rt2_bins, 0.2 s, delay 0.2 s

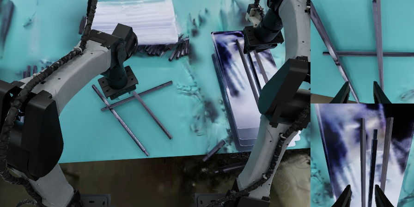R 464 -322 144, 15 -3 -99, 10 -99 5, 37. L 332 95 89, 5 -4 -100, 45 -89 6, 38. Camera 3 -1 709, 43 -1 -90, 0 -100 1

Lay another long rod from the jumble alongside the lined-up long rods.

0 128 128 128 128 128 128 150 127 118 110 128 130 130 145
